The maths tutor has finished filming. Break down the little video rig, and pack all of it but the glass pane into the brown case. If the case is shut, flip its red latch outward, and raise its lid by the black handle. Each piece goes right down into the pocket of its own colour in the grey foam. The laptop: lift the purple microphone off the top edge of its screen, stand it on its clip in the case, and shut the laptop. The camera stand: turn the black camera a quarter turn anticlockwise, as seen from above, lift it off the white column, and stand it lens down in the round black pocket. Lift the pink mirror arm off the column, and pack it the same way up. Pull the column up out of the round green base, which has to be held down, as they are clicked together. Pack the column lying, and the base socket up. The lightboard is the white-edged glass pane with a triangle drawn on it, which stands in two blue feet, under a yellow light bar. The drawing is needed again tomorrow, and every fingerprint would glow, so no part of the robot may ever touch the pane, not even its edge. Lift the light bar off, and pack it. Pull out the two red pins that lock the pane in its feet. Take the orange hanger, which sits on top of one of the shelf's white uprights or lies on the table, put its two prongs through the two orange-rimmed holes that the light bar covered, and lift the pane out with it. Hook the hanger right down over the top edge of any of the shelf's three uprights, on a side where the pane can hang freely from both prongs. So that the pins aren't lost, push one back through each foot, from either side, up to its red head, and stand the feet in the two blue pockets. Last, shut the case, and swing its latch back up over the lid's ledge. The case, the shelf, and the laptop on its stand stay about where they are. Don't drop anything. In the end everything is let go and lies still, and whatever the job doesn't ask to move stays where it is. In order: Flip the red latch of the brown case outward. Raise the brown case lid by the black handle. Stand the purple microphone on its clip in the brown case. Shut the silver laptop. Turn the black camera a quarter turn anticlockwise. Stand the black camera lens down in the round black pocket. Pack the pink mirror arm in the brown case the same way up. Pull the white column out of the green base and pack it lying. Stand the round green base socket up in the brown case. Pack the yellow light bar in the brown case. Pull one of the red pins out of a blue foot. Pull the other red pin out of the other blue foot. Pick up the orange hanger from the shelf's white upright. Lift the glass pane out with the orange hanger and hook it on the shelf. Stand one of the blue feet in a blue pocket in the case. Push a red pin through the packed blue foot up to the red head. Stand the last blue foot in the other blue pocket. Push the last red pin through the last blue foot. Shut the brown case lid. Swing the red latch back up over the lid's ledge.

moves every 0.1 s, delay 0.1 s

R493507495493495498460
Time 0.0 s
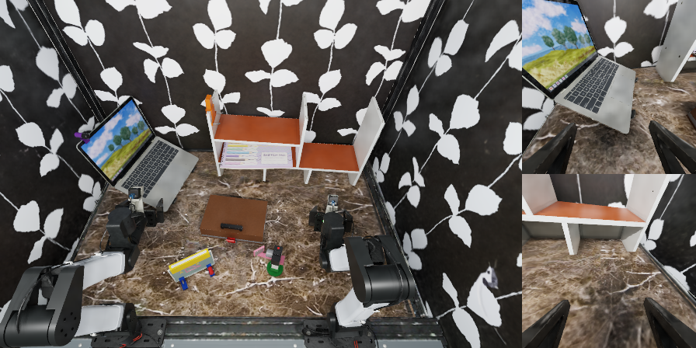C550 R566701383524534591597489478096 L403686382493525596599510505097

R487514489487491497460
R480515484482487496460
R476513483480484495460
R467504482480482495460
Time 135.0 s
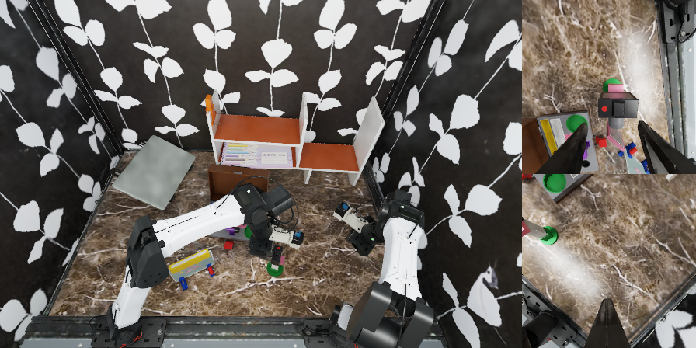C550 R568684343471591528571501570000 L510687337527596493478499403068

L501483489499502498500
L501483490499502498500
L501483490499501498500
L501483490499501497500
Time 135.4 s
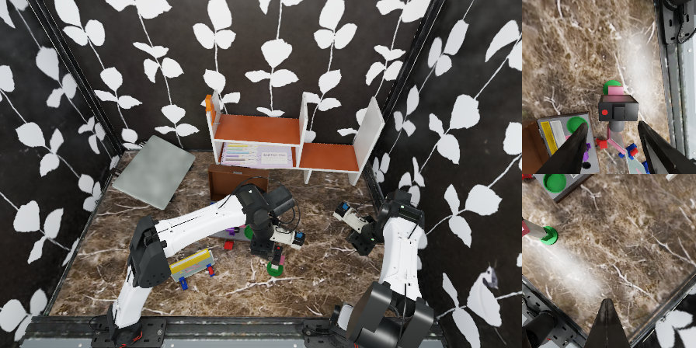C550 R568684343471591528571501570000 L510687336527596492477499403068

L501485492
L500488494
L499488497
L500489499
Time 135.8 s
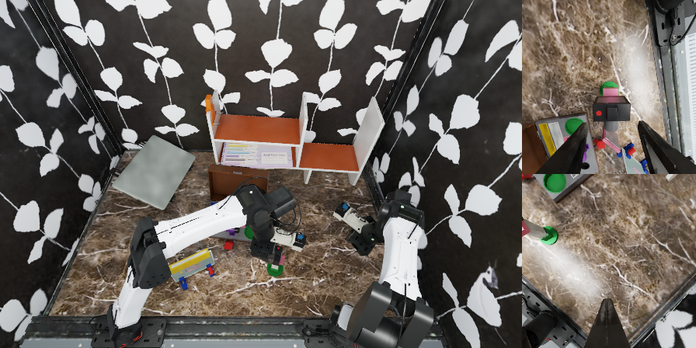C550 R568684343471591528571501570000 L511686334527596491475497403068

L500489500
L500492500
L500497501
hold
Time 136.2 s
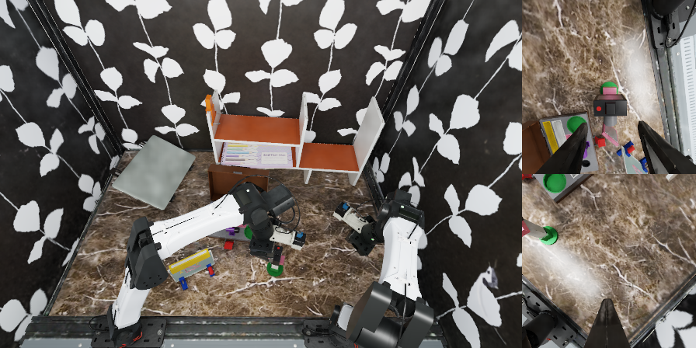C550 R568684343471591528571501570000 L511683334529595491475499403068

L500503500
L500503500
L500503501
L500503500
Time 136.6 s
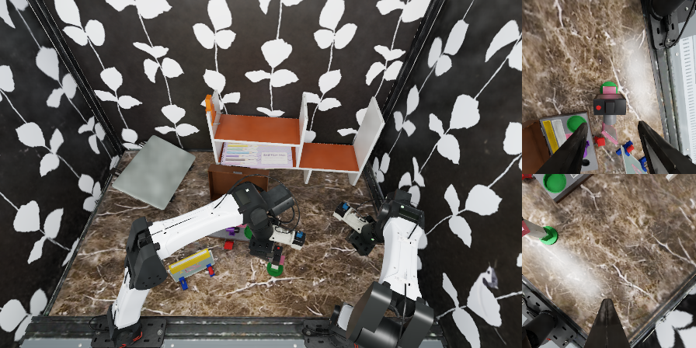C550 R568684343471591528571501570000 L510683334529595491476499403068

L500503500
L500503500
L500503500
L500503500
L500503501
L500503500
L500503500
L500503500
L505511500499501499500
L509518500499501497500
L511519500499501497500
L512517500500501497500
L513513501500501496500
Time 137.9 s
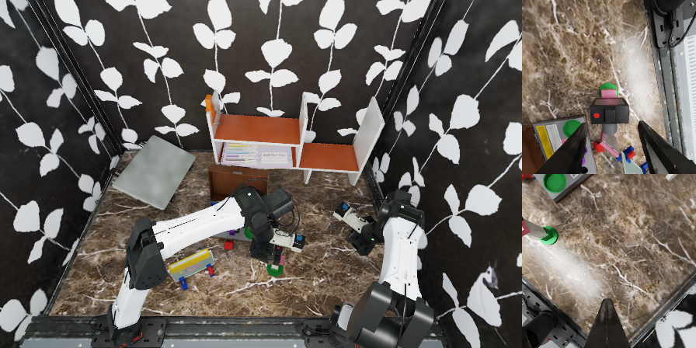C550 R568684343471591528571501570000 L511687334530595491475498403068

L510515499
L508515499
L507514499
L507512499
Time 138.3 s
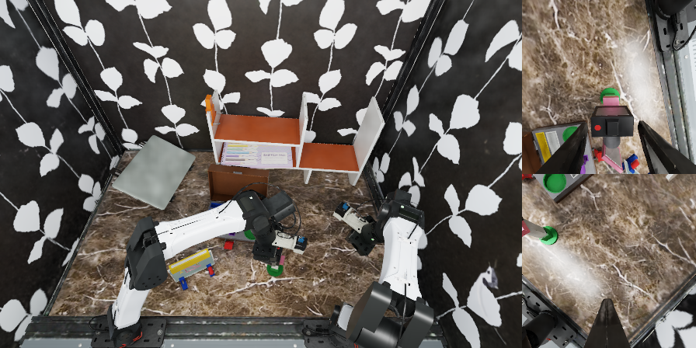C550 R568684343471591528571501570000 L514690334532594491475499403068

L506515499
L505516499
L504516499
L503513499
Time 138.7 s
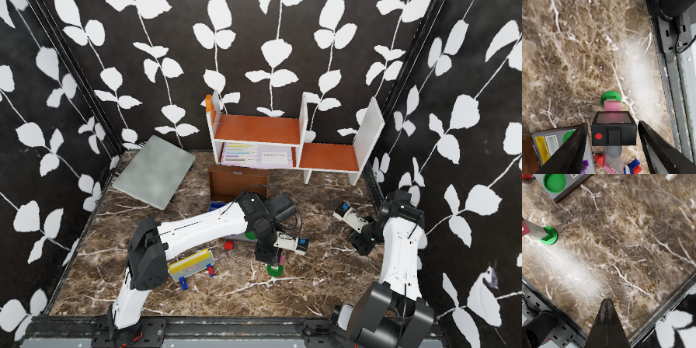C550 R568684343471591528571501570000 L515692333533594491475500403068

L502510499
L502509499
L501509499
L501509499
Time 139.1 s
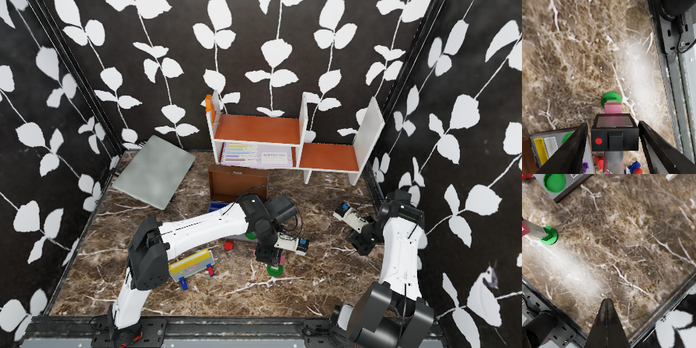C550 R568684343471591528571501570000 L515692334533594491475500403068

L500508499
L500505499
L500502499
hold
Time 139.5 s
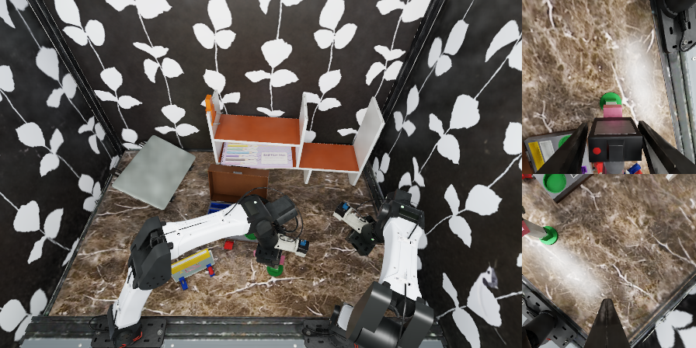C550 R568684343471591528571501570000 L515695333532594490475498403068

hold
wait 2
L500500500500500500460
L500499500500500500460
L500499500500500500460
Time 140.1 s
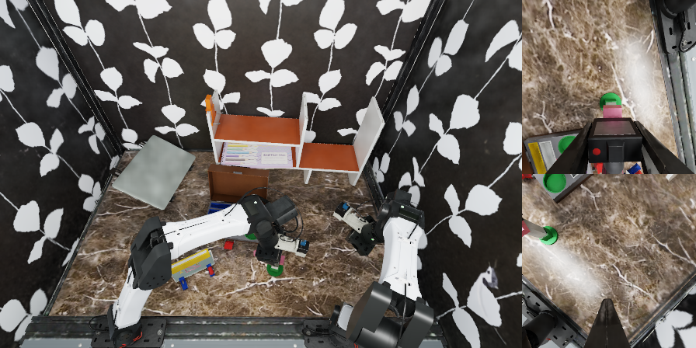C550 R568684343471591528571501570000 L516695333532594490475498403053

L500500500500500500460
L500500500500500500460
L500500500500500500460
hold
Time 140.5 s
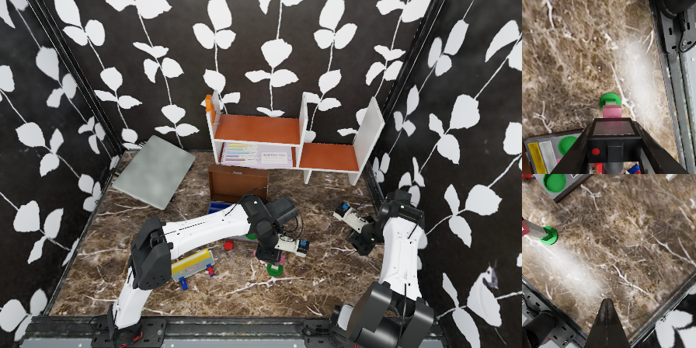C550 R568684343471591528571501570000 L516695333532594490475498403050

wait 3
L495507500499498503490
L491513500499496506490
L491513500499493506490
L491513501499490506490
L491513501500486506490
L491513501500484507490
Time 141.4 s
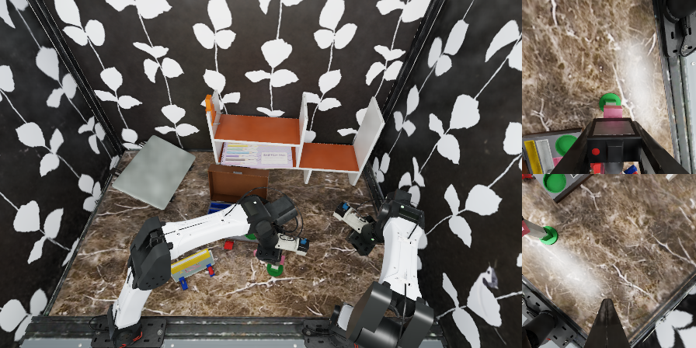C550 R568684343471591528571501570000 L516695333533594491481497402050

L490514502500482507490
L489514502500480507490
L488514502501478507490
L488514502501476508490
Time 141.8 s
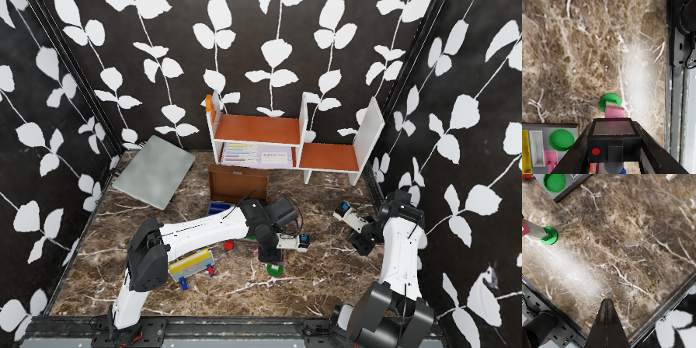C550 R568684343471591528571501570000 L516695334534594496496497400050

L487514502501474508490
L487514502500473508490
L485515501500472508490
L485514501500471508490
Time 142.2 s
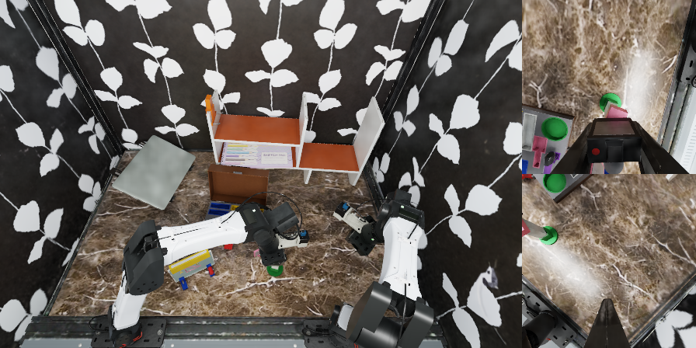C550 R568684343471591528571501570000 L516695334533594504519498402050

L484515501501470508490
L483515500501470508490
L482515500501469508490
L482514500500469509490
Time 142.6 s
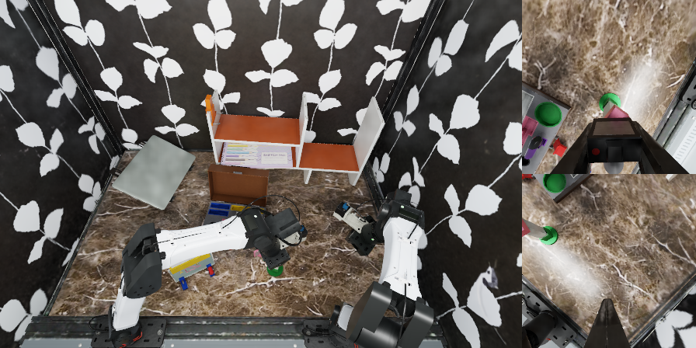C550 R568684343471591528571501570000 L516695334530594514544499410050

L481514500500470509490
L481514500500470509490
L481514499500471510490
L481514499499471510490
